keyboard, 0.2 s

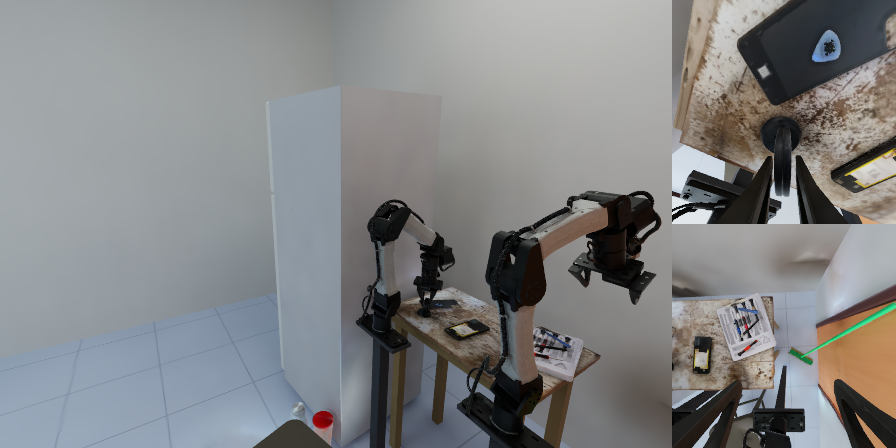R 656 343 712, 40 89 24, 49 2 -87, 94. L 348 595 1132, -2 100 0, 91 2 -42, 24. Camera 648, 0 24 97, 100 0 0

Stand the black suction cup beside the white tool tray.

L> x8
